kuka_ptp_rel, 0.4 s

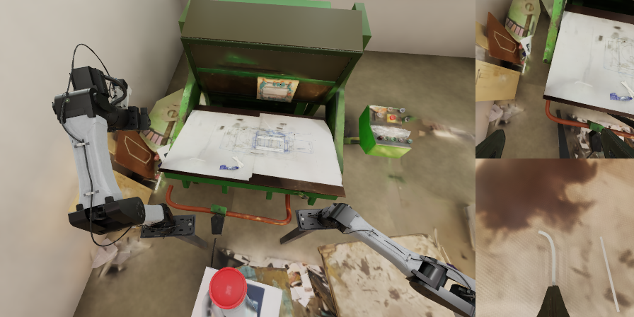R joints -138 167 127 -17 21 31, -507 -693 48, -63 -8 -77, -10 99 -3, 1. L joints 13 77 99 -84 6 11, 277 357 479, 48 0 -88, 1 -100 0, 92. Camera -149 30 1021, 46 -1 -89, -4 -100 -1

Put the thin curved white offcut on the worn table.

R: PTP_REL {A1 0.03, A2 -0.28, A3 -0.02, A4 0.05, A5 -0.09, A6 0.03}
R: GRIP(0.0)
